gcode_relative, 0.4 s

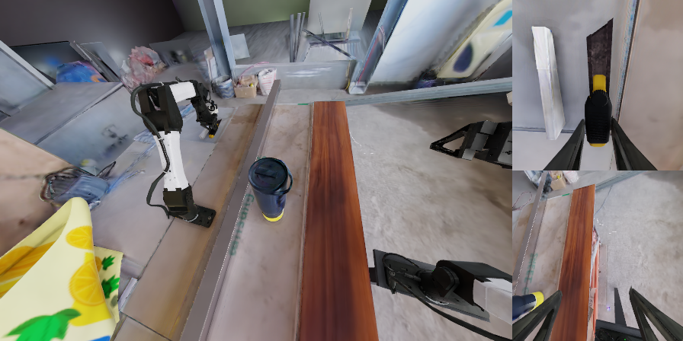R 234 -318 269, 62 22 -75, 7 -97 -22, 91. L 464 509 39, 11 2 -99, 6 -100 -2, 32. Camera -82 3 551, 51 27 -82, 29 -95 -13

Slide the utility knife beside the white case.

T1 G91 G1 X0.0 Y0.0 Z0.0 A0.0 B0.0 C0.0 S91.8
T2 G91 G1 X-0.1 Y-0.8 Z-1.8 A-0.4 B0.2 C0.0 S50.9
